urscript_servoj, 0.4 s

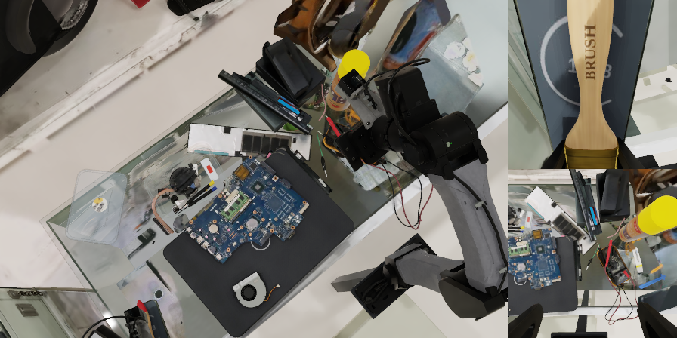R joints -13 77 100 -85 -5 -12, 277 -276 302, 46 -1 -89, 0 -100 1, 92. L joints 19 81 45 -56 1 35, 190 297 32, -4 -2 -100, -27 -96 3, 43. Camera 161 59 1133, 20 -16 -97, -62 -78 0
servoj([-0.2283, 1.3487, 1.7399, -1.4789, -0.0835, -0.2043]) # right
rq_move(0) # right
servoj([0.3292, 1.4177, 0.7841, -0.9718, 0.0172, 0.6068]) # left
rq_move(136) # left

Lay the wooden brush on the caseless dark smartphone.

servoj([0.2980, 1.4709, 0.8231, -0.9127, 0.0071, 0.5742]) # left
rq_move(164) # left
